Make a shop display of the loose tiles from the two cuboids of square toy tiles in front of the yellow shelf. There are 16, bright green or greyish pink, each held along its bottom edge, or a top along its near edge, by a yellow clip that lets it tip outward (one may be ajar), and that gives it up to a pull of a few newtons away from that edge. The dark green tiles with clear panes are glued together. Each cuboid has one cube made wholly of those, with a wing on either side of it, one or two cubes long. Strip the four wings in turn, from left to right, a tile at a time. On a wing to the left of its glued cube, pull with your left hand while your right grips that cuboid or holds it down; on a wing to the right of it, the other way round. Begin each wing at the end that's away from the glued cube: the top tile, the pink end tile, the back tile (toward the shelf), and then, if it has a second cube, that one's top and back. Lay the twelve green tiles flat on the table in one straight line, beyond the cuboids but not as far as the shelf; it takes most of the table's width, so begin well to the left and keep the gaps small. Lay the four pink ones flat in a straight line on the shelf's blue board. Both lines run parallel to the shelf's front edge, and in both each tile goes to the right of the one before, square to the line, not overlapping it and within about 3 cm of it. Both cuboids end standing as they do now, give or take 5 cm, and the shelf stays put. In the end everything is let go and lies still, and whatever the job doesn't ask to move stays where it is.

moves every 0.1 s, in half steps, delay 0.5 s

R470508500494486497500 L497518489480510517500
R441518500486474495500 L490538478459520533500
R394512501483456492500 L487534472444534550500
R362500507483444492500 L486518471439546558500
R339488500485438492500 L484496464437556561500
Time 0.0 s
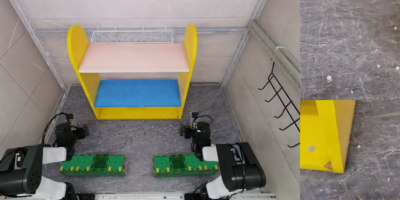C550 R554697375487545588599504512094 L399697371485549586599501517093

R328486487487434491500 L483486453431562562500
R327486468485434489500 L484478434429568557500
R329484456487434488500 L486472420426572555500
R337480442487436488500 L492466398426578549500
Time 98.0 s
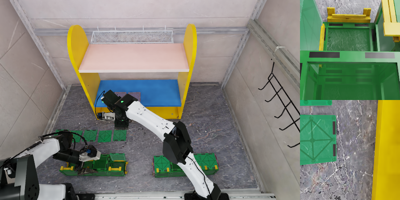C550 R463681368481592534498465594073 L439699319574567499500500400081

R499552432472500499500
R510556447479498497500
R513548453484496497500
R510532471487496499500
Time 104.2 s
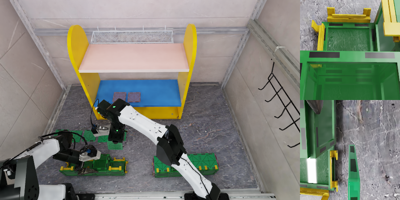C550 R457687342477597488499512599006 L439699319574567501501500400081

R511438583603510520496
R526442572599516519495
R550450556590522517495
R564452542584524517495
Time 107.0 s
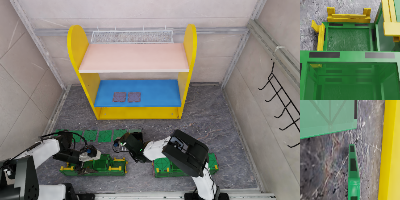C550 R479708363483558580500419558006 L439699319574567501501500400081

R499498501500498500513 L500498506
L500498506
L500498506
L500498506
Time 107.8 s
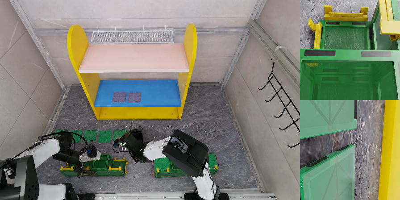C550 R479708363483558580500419558064 L439699318574567499500498400093

R512468465500504500500 L493464493497500497500
R520464448496504496500 L491450489
R524458438494502489500 L488446486497504500500
R532450453482490484500 L490436496491494495500
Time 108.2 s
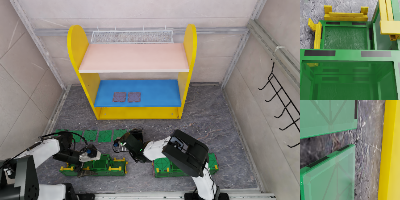C550 R479708363483558580499419558064 L439699318574567499500498400093

R541452467469478475500 L490428508487482491500
R586462491455472470500 L505440545486478501500
R624470512443472470500 L524452575488478511500
R657480505435472476500 L567468587490486518500
R665488479430468482500 L595486589491488522500
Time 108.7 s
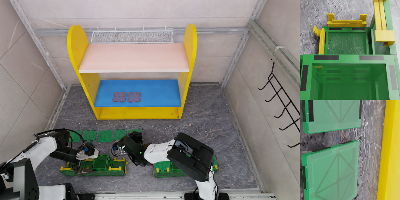C550 R478704356482560578496420560064 L437693319574567499500499400093

R654482437426462498500 L627494577493488520500
R643472411424460509500 L645492575498482517500
R626454382429464528500 L661480557503478508500
R611442360430466542500 L672470545507476501500
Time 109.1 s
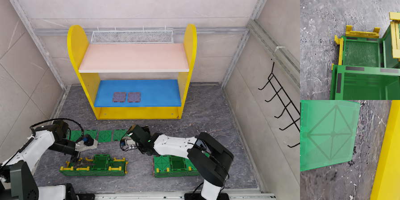C550 R492697359483575564484433573064 L439684326573568501505497400093

R588438334436472556500 L674458522507476493500
R569436320437480564500 L675450510505474486500
R537444313441490571500 L668448490505476480500
R513454310441498574500 L662446476505480477500
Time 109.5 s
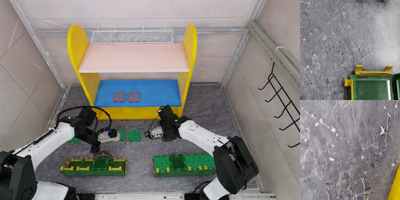C550 R521693358480591537478459588064 L461684332565575493499491400093

R491476340453506570500 L639458475507484477500
R480486382462516566500 L619468476509488478500
R463500413467510551500 L576494491508488485500
R455508430468504541500 L545512501508488491500
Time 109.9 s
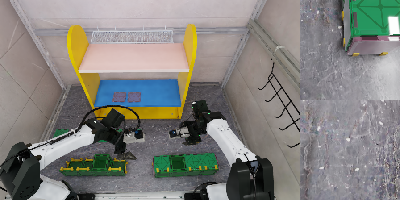C550 R539685346462591518481474595064 L485682329564576492500490400093

R458500448473498530500 L526506513507488493500
R467492459479498524500 L518500516507490493500
R474484469483500519500 L518488522508490491500
R476484470482500516500 L518486522509492490500
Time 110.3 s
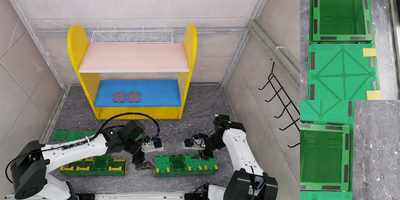C550 R546683326437577506495488599064 L506681317568573491499488401093

R477486469482500516500 L518486519509494490500
R477486469482502516500 L516486518509494490500
R481488470482502514500 L513488515508496491500
R486488474483500509500 L510490509505496494500
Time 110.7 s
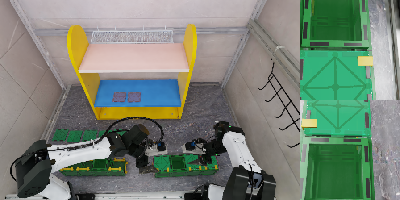C550 R543686322431572502496493600064 L508684316567574492502487401093

R491490481487500505500 L507492507
R494494486492500503500 L504494501
R498496493 L501496499
hold
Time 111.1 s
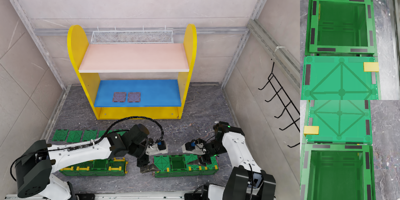C550 R542685321428569501496494600064 L510683317569572495504489401093

hold
hold
hold
hold
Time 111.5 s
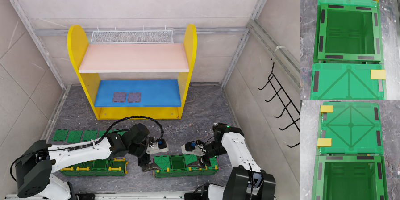C550 R540684319425567498496499600064 L511683319570571497505491401093

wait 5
R503502503501500499530 L516502506503498497500
R501502501501500499530 L535508512503496494500
R494510516507502498515 L543518515504496493500
R486518530511504497500 L548530516503496494500
R479528527511502497500 L536532514503498494500
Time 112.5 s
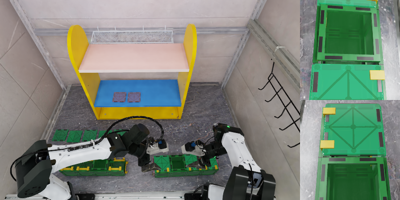C550 R540683318425566497496500600064 L511683319570571497505491401093

R474532517508500500500 L527530509504498496500
R475538507504500501500 L517530508
R478540504503498503500 L510540504
R485544508 L503546503499498501500
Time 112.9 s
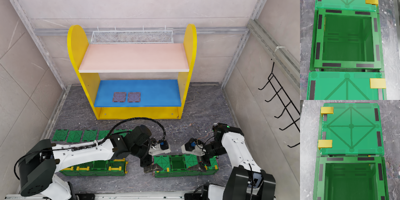C550 R540684319426567498497499600093 L514685318571571497505491401093

R491546513506500503500 L500548503497498506500
R493548505499502504500 L502532504
R493546493496500504500 L503520506
R495534493 L503514506
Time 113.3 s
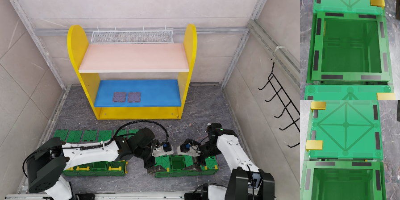C550 R537688320427568498495497600093 L517688319572569498505492400093

R496520499 L503514506
R497508503 L503514506
R496506502 L503514506
R496506499 L502512504
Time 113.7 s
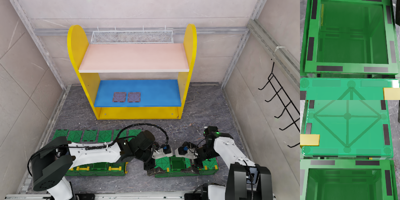C550 R535695320427568498495499600093 L516694318570571497505491401093

R497506497 L500508503
R497504497
R497502497
hold
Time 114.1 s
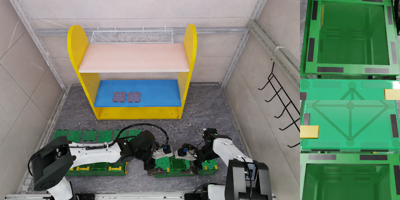C550 R535699319427568497495499600093 L516694318570571498505491401093

hold
hold
hold
hold
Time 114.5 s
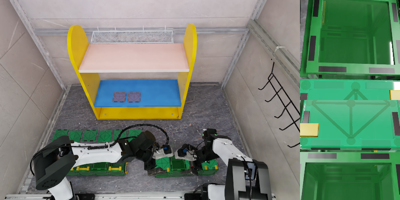C550 R535699319426568497495500600093 L517696319570571498506491401093

hold
L500502500
hold
hold
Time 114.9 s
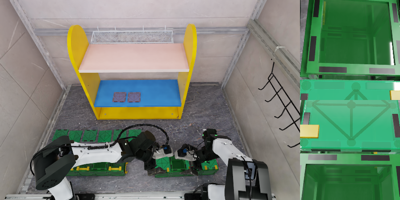C550 R535699319426567497495499600093 L517696319570571498506491401093

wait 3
R500500500497500500475 L500500500500500497467
R500500500499500499475 L500500500500500497467
R500498503500500500487 L501498499500500500482
R500498503500500500488 L500500497500500500490
R500498503500500500488 L499500499500500500490
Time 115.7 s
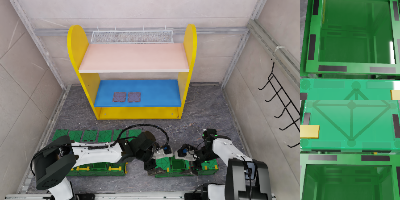C550 R535699319426567497495499600093 L517696319570571498506491401093

R500498503500500500488 L499500501500500500490
L499500499
L500500497
R504504501500500497490 L500500497
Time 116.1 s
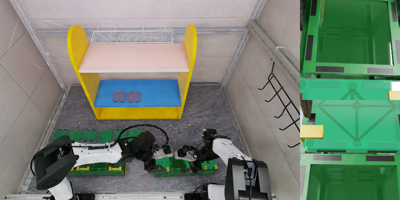C550 R535699319426567496495500600081 L517696319571571498506491401070

R507510498498500493490
R512520487495498487490 L496502510504496501490
R517528475491496483490 L494502522506492503490
R524538470489494476490 L493502534510490504490
R530546467487492472490 L492502544513488504490
R528546466487494472490 L496496553514488502490
R528544466487494472490 L496492564516486501490
R528542466487494472490 L498490568514490499490
R528544466487492472490 L503486568511494497490
R520532475491496481490 L505486551504502498490
R513520482492498488490 L509486529499510499490
R504508493497500494490 L508486510493514499490
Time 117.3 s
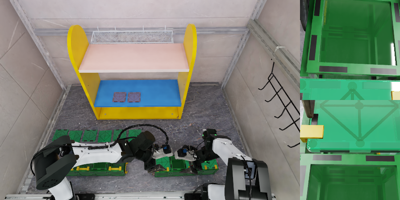C550 R535699319426567496495500600081 L517696319571571499507491401070

R500498503501502501490 L507484498490516499490
L505486494493512499490
L507486495494510497490
L507488498497508497490
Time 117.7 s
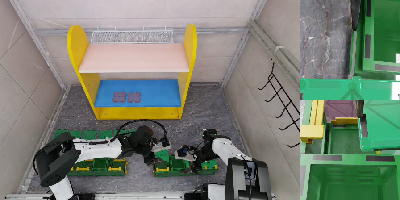C550 R535699319426567496495500600081 L515696329570571505512495401070

L507486501497506497490
L509486502500506497490
L507486504
L504492501
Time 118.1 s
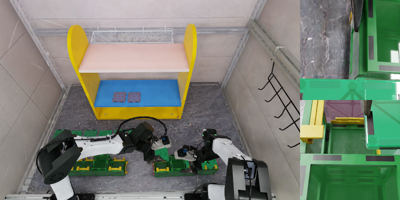C550 R535699319426567496495500600081 L515696329570572500509492401070

hold
hold
hold
hold
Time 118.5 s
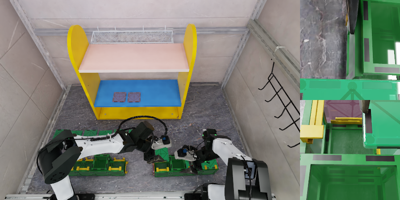C550 R535699319426567496495500600081 L516695329570571498506491401070

hold
hold
L502466504501502496490
L500432508504504493490
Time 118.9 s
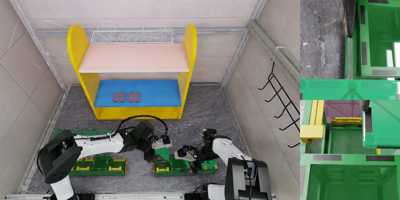C550 R535699319426567496495500600081 L516694329570571497505491401070

L503432541509510490490
L502444569515514489490
L482492600514514494490
L465550614510512504490
L445600609501510511490
L437608599499510513490
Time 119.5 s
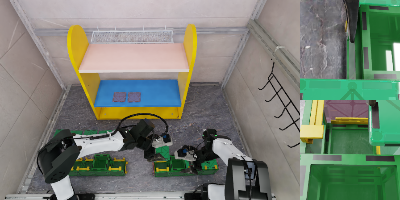C550 R535699319426567496495500600081 L517691331571570497504491400070

L448586585502508504490
L461562576507506498490
L476558538504506496490
L486560509503506497490
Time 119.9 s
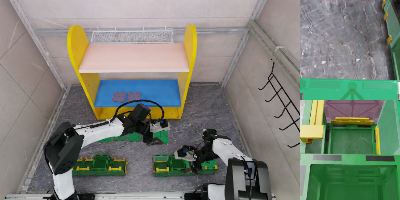C550 R535699319426567496495500600081 L514689350574567500502499400070

L491556489499506499490
L488554478494504500490
L490540478494504500490
L495526479496504499490
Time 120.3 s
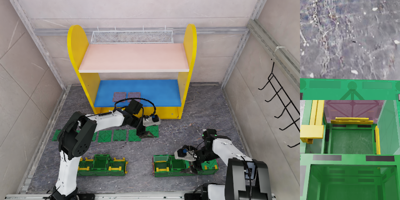C550 R535699319426567496495500600081 L504705366570571500503498400070

L498514485
L496510486
L496512486
L495514485
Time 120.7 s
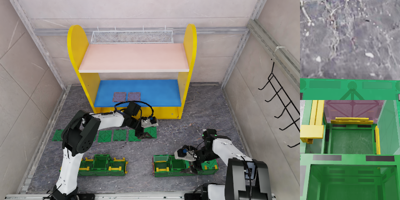C550 R535699319426567496495500600081 L502712367570571500502498400070

L496512486
L497508492
L500502497
hold
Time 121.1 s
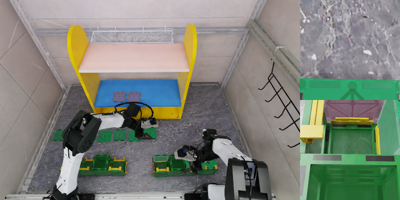C550 R535699319426567496495500600081 L502713367570571499501498400070

hold
L500502500499500501524
L500502500499500501524
L500500500499500501517
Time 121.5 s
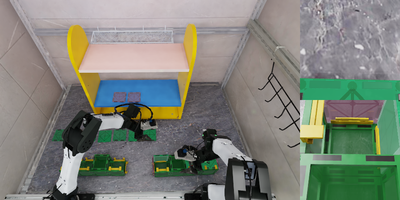C550 R535699319426567496495500600081 L502715365570571498500497400070

hold
hold
hold
L500464500
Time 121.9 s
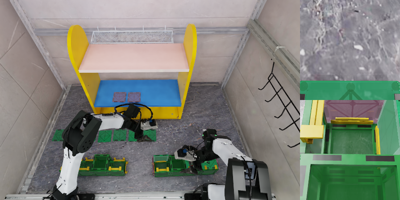C550 R535699319426567496495500600081 L502715365571571497500496400085

L499430499
L497412497492488506500
L494396495483476509500
L506396476468452517500
L512408454452434526500
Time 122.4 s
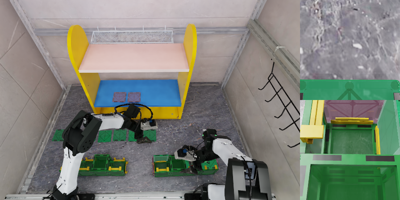C550 R535699319426567496495500600081 L502715365570571497500496400093

L519424423439420534500
L521434406435410539500
L506438401437400543500
L494436405443394545500
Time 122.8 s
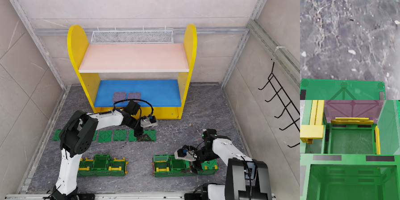C550 R535699319426567496495500600081 L501707365568573496506489401093

L479438410453388546500
L467440411460384547500
L457452410468384547500
L453460412474386547500
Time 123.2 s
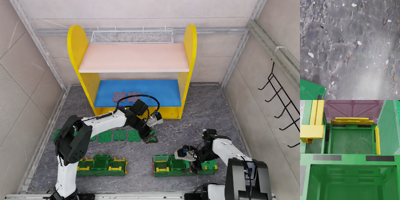C550 R535699319426567496495500600081 L506697352558581493539465415093

L456480423484398542500
L463494431492412536500
L478514456498440523500
L492528474505462513500
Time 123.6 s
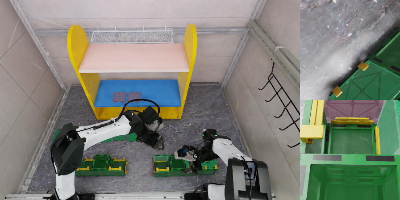C550 R535699319426567496495500600081 L508691338543590494575460447093

L493544493507478507500
L496552504509486505500
L483554506507490507500
L472556504506492511500
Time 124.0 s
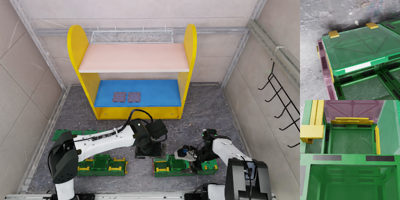C550 R535699319426567496495500600081 L506689322526597496596474490093

L470542503505494513500
L480524504506494511500
L486512506507494507500
L486510506507494507500
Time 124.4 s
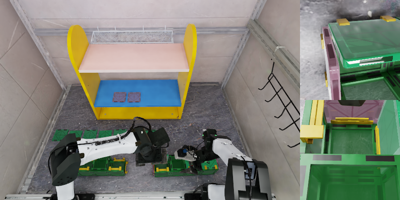C550 R535699319426567496495500600081 L506695317522597497597478502093

L485510508507494507500
L483510504506496508500
L483508504506496508500
L489504503504498504500
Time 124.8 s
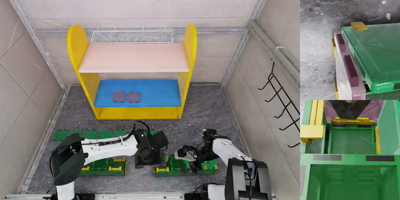C550 R535699319426567496495500600081 L504700316520598496598480503093

L493502502
L496498499
L500494500
L501494499
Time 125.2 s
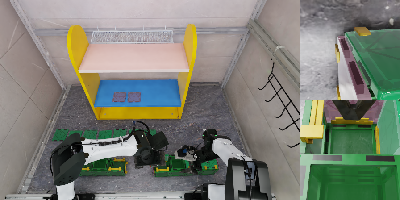C550 R535699319426567496495500600081 L503701317519598498598481504093

L501494499
L501494499
L501494499
L501494499
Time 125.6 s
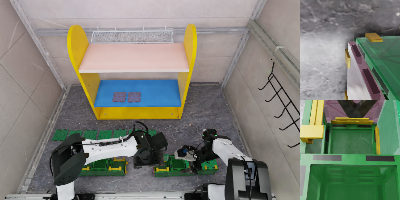C550 R535699319426567496495500600081 L502702318517599500598483505093

L501494499
L501496499
L501496499
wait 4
L501500499500500500460
L501500499500500500460
L501500499500500500460
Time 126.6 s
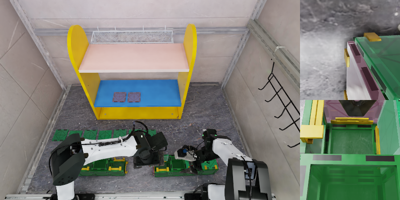C550 R535699319426567496495500600081 L502701318517598500598483505093

L500500500500500500460
L500500500500500500460
L500500500500500500476
L500500500499500501494
hold
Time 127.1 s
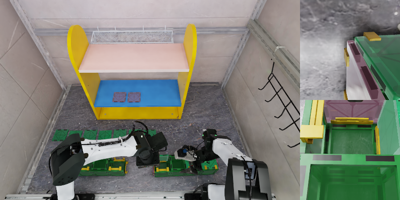C550 R535699319426567496495500600081 L502701318517598500598483505049

hold
hold
R504506498498498496490
R508514497498498490490
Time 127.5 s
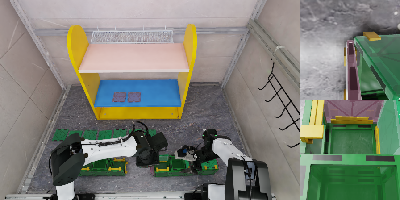C550 R535699319426567496495500600081 L502701318517598500598483505006

R518526492498496482490 L504490501501500499496
R529540489496496472490 L507480504501498496496
R533544487494496471490 L507472504
R538548485494496468490 L509462505503500494496
R536548487494496468490 L506456505504500493496
R535546486494494468490 L503454506504500493496
R529540489494496473490 L500454503503498494496
R524532492496496478490 L497454503
R510514495498498490490 L494470500500500500496
R500498500499500501490 L490484499
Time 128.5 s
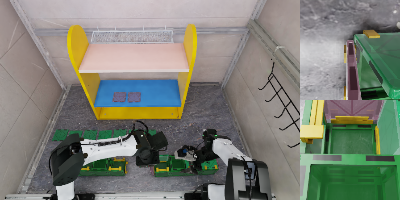C550 R535699319426567496495500600081 L502700318517599500599484505006

L494490500
L496494502
L499494501
L500492503
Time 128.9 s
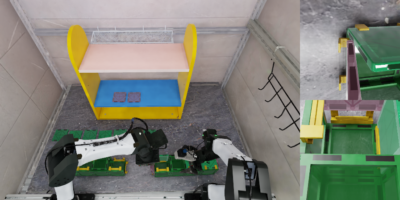C550 R535699319426567496495500600081 L502695318518598501598481505006

L502492504
L502494504
L503494503
L503492503
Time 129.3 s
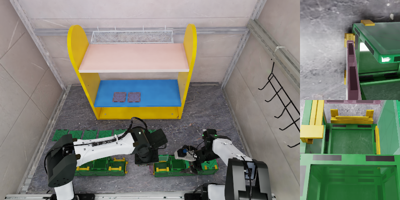C550 R535699319426567496495500600081 L501694317517599499599483505006

L503494503
L503494503
L501498501
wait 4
L463490499502508510496
